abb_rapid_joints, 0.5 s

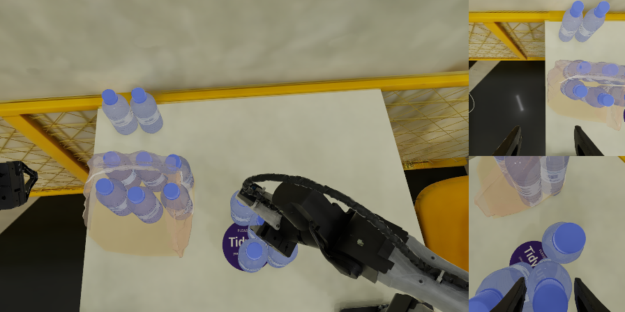R joints 49 73 53 -34 -4 -5, 214 -52 153, 35 48 -81, 82 -58 0, 51. L joints 13 75 94 -81 7 11, 275 352 302, 48 -2 -88, 0 -100 2, 54. Camera 68 14 821, 39 -3 -92, -7 -100 0
T_ROB_R: MoveAbsJ [48.6,72.6,53.0,-34.0,-3.6,-5.1], vmax, fine, tool0;
T_ROB_R: g_MoveTo 50.5;
T_ROB_L: MoveAbsJ [12.9,75.4,94.4,-81.4,7.1,11.2], vmax, fine, tool0;
T_ROB_L: g_MoveTo 54.0;

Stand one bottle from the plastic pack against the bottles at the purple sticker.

T_ROB_R: MoveAbsJ [48.6,70.8,56.1,-40.4,-3.2,-4.9], vmax, fine, tool0;
T_ROB_R: g_MoveTo 51.8;
T_ROB_L: MoveAbsJ [2.7,58.8,68.5,-62.0,5.4,5.6], vmax, fine, tool0;
T_ROB_L: g_MoveTo 51.9;
